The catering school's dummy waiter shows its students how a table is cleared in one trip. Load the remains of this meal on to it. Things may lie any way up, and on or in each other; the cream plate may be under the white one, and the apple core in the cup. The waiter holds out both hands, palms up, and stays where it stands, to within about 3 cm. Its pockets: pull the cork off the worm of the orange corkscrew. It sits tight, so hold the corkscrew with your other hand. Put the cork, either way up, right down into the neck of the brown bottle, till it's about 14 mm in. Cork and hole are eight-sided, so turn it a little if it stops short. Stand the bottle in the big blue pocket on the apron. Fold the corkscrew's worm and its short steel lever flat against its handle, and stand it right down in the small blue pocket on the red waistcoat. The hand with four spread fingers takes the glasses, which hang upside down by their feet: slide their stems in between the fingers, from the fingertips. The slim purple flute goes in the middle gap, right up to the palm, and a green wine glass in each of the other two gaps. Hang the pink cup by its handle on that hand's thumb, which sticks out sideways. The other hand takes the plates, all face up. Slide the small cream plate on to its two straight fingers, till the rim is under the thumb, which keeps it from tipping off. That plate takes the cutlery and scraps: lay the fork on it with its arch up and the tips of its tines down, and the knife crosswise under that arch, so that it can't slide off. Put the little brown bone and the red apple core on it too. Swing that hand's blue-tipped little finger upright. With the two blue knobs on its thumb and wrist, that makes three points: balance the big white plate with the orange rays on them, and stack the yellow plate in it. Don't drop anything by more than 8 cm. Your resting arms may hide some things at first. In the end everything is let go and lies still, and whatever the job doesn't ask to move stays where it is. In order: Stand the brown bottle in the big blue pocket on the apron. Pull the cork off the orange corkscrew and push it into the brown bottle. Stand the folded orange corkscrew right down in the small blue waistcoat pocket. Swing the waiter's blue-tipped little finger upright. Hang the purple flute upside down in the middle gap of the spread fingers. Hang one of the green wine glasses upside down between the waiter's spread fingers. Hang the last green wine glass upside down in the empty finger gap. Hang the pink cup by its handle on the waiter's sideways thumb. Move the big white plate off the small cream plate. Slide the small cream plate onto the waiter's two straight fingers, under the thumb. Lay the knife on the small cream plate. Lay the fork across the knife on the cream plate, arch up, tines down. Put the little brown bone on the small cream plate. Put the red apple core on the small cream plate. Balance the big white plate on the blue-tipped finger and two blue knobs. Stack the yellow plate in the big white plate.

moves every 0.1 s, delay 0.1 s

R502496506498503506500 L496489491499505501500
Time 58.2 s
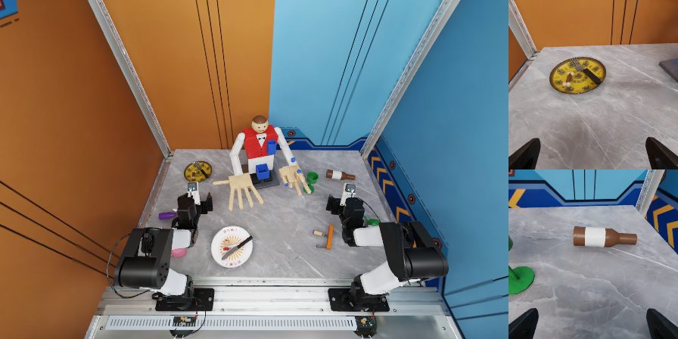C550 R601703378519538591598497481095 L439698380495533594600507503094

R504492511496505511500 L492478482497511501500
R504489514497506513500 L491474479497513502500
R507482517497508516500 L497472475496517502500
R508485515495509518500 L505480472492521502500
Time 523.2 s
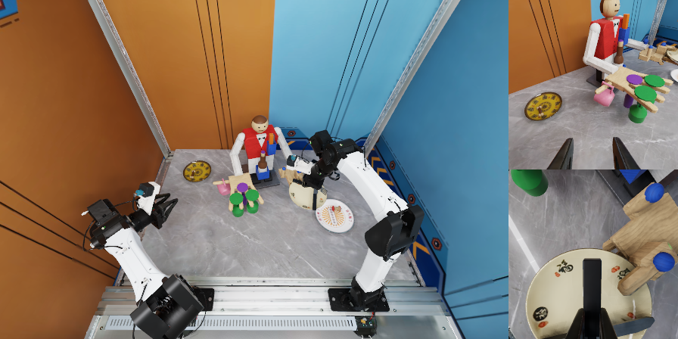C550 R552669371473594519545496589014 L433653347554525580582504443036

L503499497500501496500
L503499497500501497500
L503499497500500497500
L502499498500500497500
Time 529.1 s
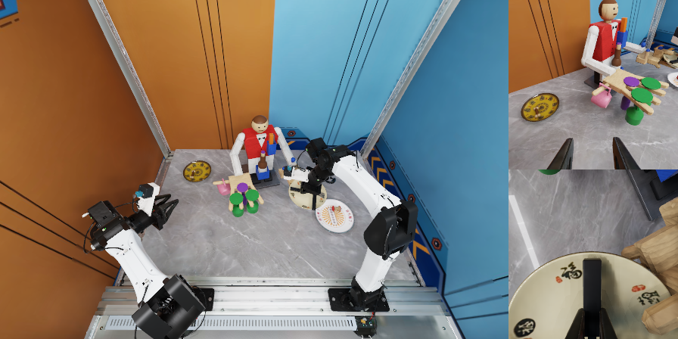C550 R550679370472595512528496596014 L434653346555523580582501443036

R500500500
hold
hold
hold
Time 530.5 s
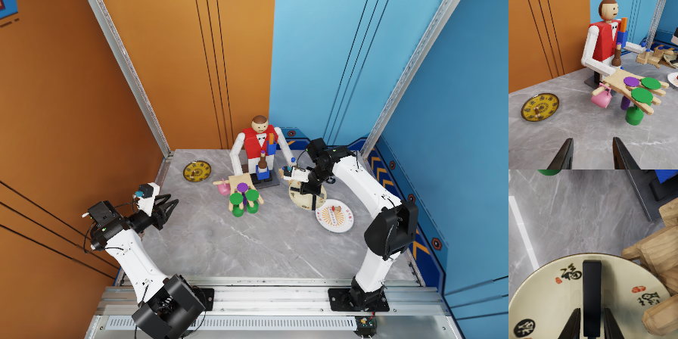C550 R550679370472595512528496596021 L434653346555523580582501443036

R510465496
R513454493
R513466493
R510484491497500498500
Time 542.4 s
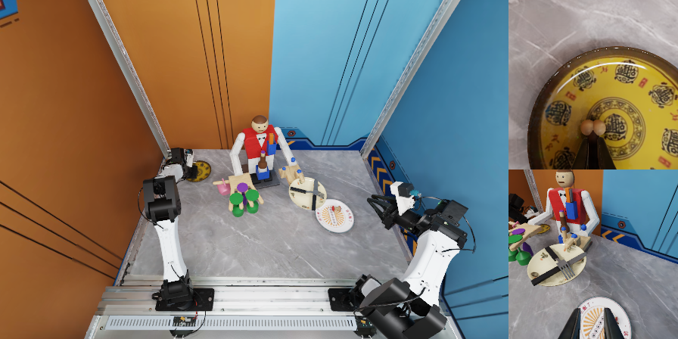C550 R600653346445524580583502556021 L419720427503581559600502492009

hold
hold
hold
L500488499
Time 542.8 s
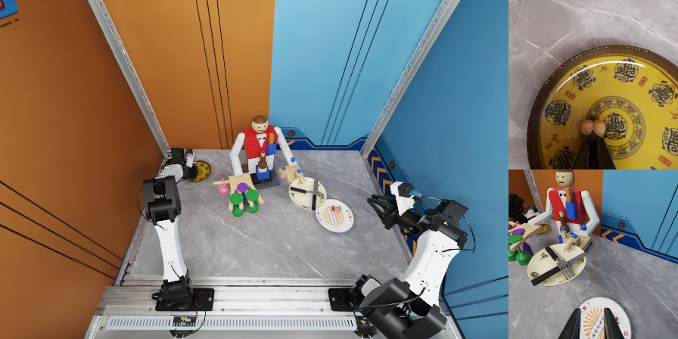C550 R600653346445524580583502556021 L419720427504581559600502491009

L501475499
L511459495501503500492
L521444493503506500492
L535433487505510501492
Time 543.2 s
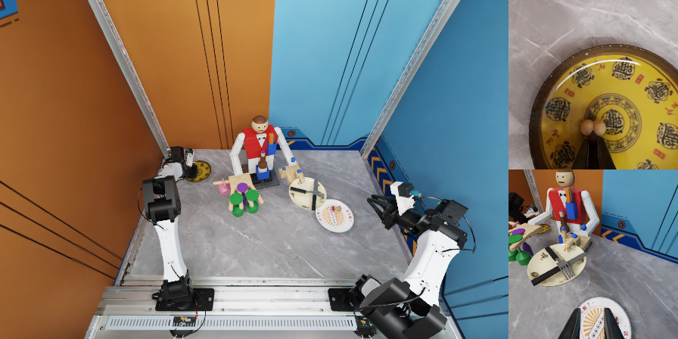C550 R600653346445524580583502556021 L420718426504583556600501490009

L546424485507513501492
L537440488507511500492
L538451482505511500492
L538460476503511500492
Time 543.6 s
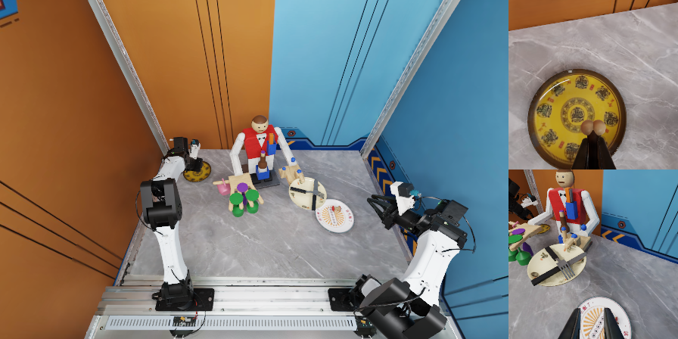C550 R600653346445524580583502556021 L432699424511579561598503479009

L545459469502513500492
L552448469504515500492
L556443469506517500492
L555445466506517500492
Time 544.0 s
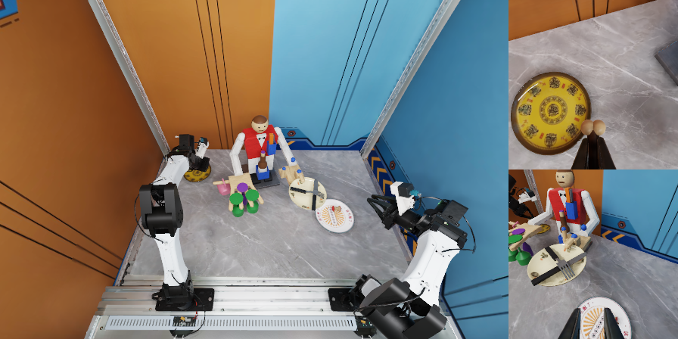C550 R600653346445524580583502556021 L445690417518578559594503467009

L547457466505515499492
L540466467503513499492
L536471470503511499492
L523479478502507500492
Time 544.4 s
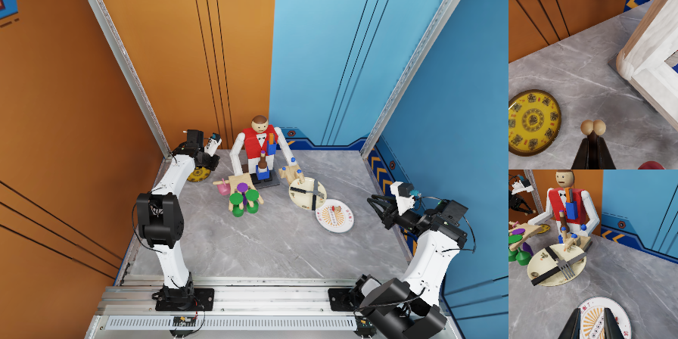C550 R600653346445524580583502556021 L459677409528575559588505452009

L525479477502508499492
L527476475503509499492
L533473471504511499492
L526475475504508499492
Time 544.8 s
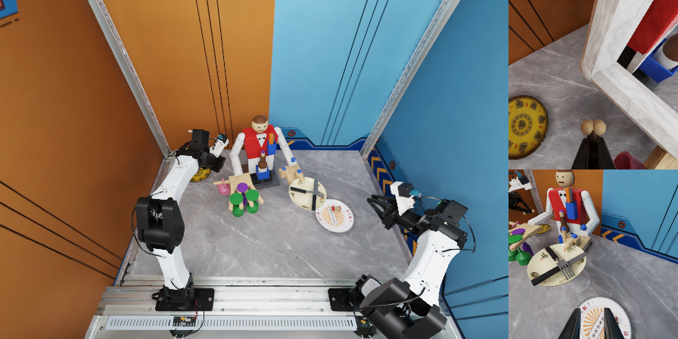C550 R600653346445524580583502556021 L467673404533575557583505445009

L527474475504509499492
L527477474503509499492
L532477470503511499492
L525479475503509498492
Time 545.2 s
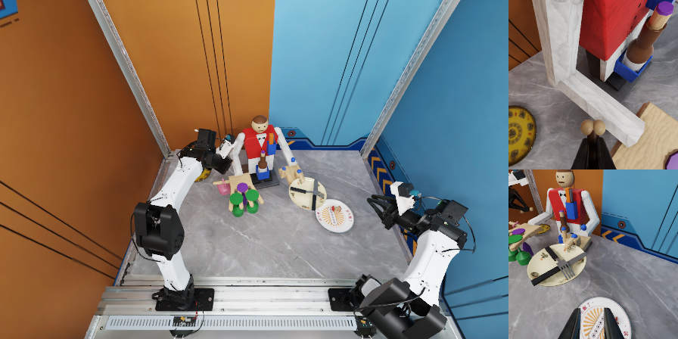C550 R600653346445524580583502556021 L476669398538574555578506437009

L525477474504509498492
L526478473503509498492
L532478469503511498492
L526481474503509498492
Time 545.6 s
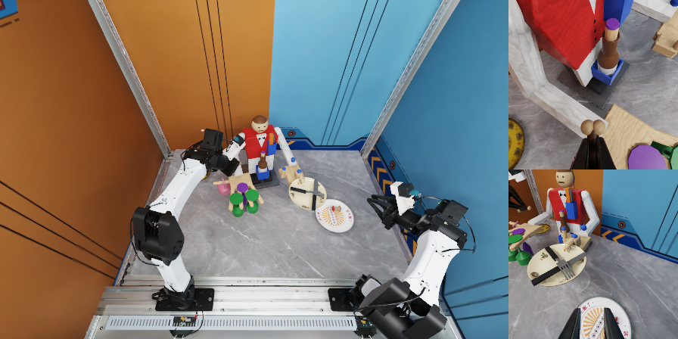C550 R600653346445524580583502556021 L485664392544573552571506430009

L526480474503510498492
L526479474503510498492
L532478471503512498492
L526477476504509497492
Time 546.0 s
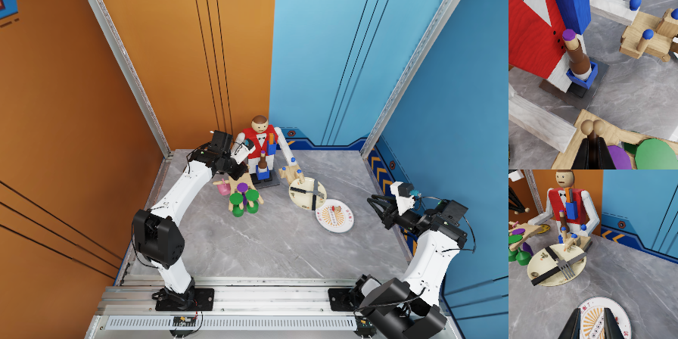C550 R600653346445524580583502556021 L494663385550573547564506423009

L527473477505510496492
L528472476505510496492
L534471473505513496492
L527474478505510497492
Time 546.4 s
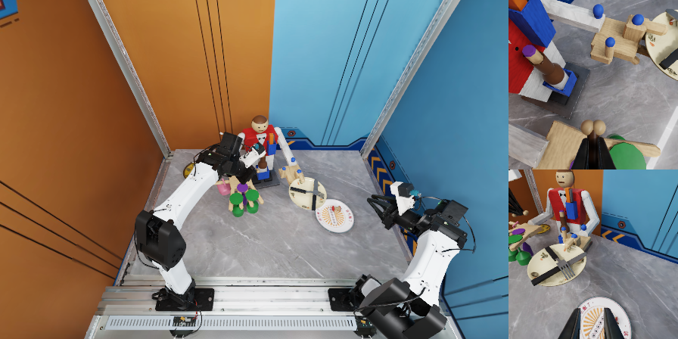C550 R600653346445524580583502556021 L503661379555573541555505417009

L528478479504511497492
L529482480503511497492
L536484478503513497492
L544489476501516497492
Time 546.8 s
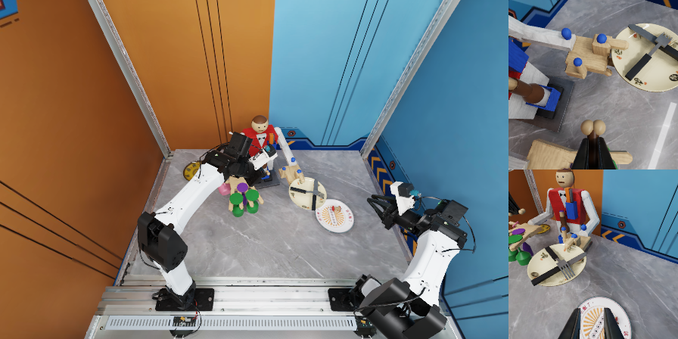C550 R600653346445524580583502556021 L513656373561571536545507411009

L545496478500516498492
L544500481499516499492
L543502482500516499492
L543502483500516499492
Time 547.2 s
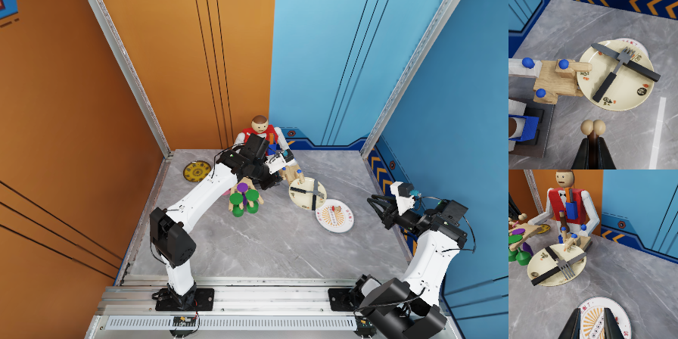C550 R600653346445524580583502556021 L527656367567570526530507405009

L543503483500516499492
L543505485500517499492
L540508486500516499492
L535509487500515499492
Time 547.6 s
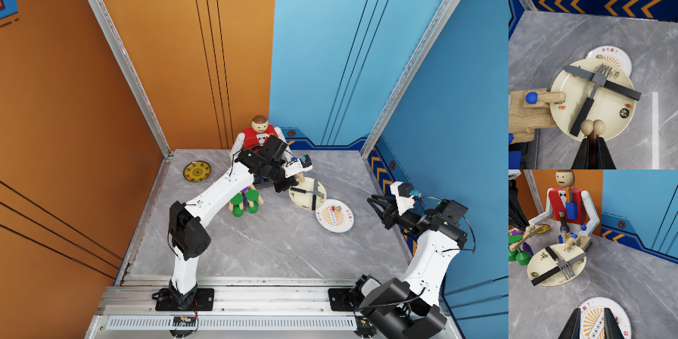C550 R600653346445524580583502556021 L541658364570570514514507401009

L528508488499513499492
L518508491500509499492
L510509493500506498492
L505510494500503498492
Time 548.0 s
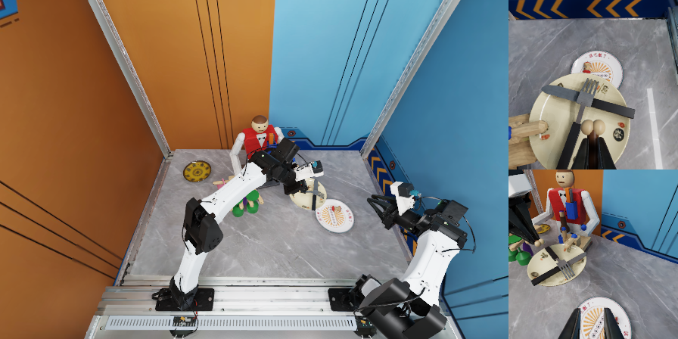C550 R600653346445524580583502556021 L550663362571570506503506400009

L504511495500503498492
L505504496501502497492
L506498496502502496492
L505497496502502496492
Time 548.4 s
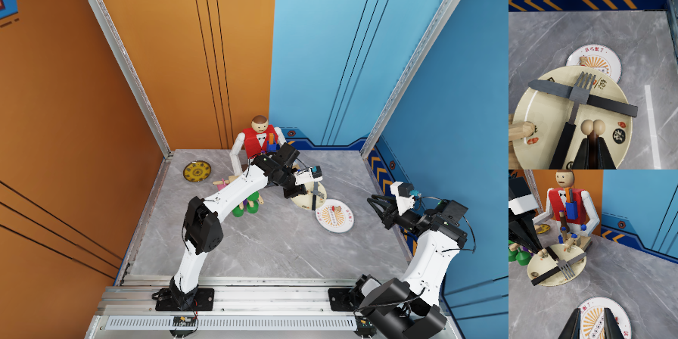C550 R600653346445524580583502556021 L550669361570572504501505400009

L504499495502502497492
L504497495502502497492
L504493495502502496492
L503490495502502496492
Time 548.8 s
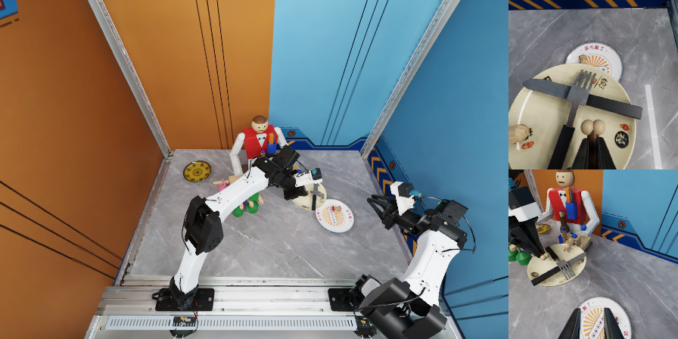C550 R600653346445524580583502556021 L550671362570572504501505400009

L502490495502502497492
L502490495501502497492
L502490495501501497492
L502490495501501497492
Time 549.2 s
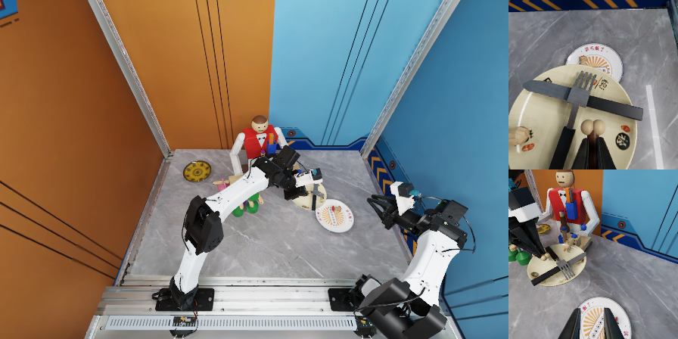C550 R600653346445524580583502556021 L551671362570571504500505400009

L502490495501501497492
L502490495501501497492
L502490495501501497492
L502490495501501497492
L501490495501501497492
L500491495
L500490497
L499490498
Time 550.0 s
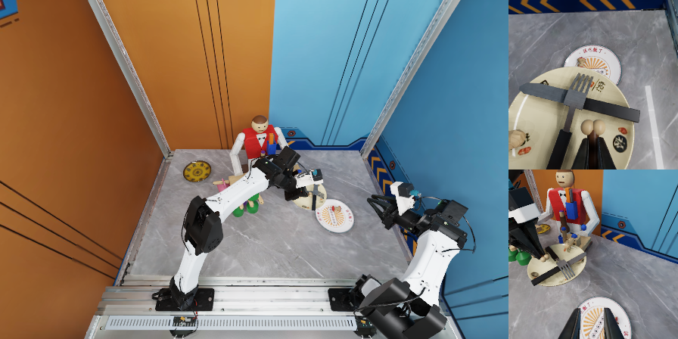C550 R600653346445524580583502556021 L551672361571571503499505400009

L499491498
L499491498
L499491498
L499491498
L499491498
L499491498
L499492499
L499495499
